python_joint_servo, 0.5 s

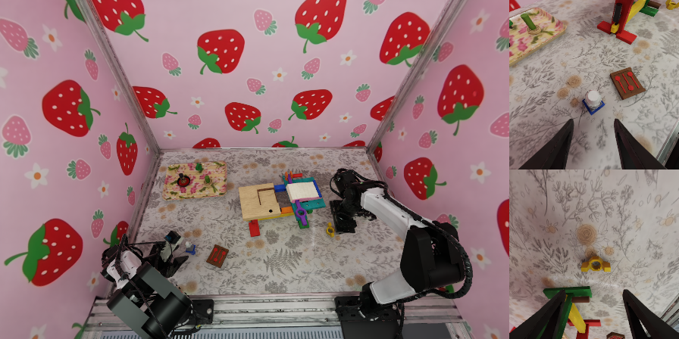R joints 10 90 62 -59 -1 101, 274 -252 89, 6 4 -100, -100 3 -6, 79. L joints 54 69 30 -59 47 101, 172 333 77, 53 -52 -67, -69 -72 1, 56. Camera -107 71 893, 63 -1 -78, -2 -100 0
right.servo_j([0.181, 1.565, 1.084, -1.026, -0.024, 1.770])
right.gripper.move(0.079)
left.servo_j([0.939, 1.201, 0.516, -1.033, 0.818, 1.765])
left.gripper.move(0.056)

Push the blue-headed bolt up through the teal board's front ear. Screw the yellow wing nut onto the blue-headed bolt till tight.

right.servo_j([0.208, 1.634, 1.095, -1.026, 0.005, 1.757])
right.gripper.move(0.080)
